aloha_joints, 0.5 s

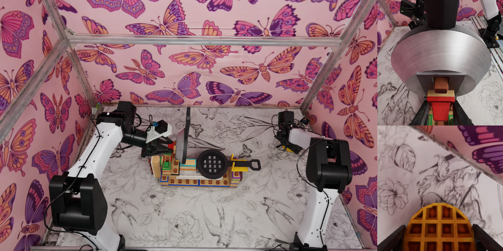R joints -5 125 84 -20 33 39, 491 -434 37, 37 -57 -74, -80 -59 6, 83. L joints -5 95 84 -68 61 81, 312 129 247, 3 -88 -47, -100 1 -8, 31. Camera -116 71 879, 64 -1 -77, 0 -100 1
[-0.091, 1.650, 1.470, -1.181, 1.060, 1.419, 0.33, -0.089, 2.174, 1.463, -0.348, 0.581, 0.684, 0.88]

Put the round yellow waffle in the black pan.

[-0.091, 1.650, 1.470, -1.181, 1.060, 1.419, 0.31, 0.218, 1.985, 1.539, -0.561, 0.618, 0.723, 0.73]
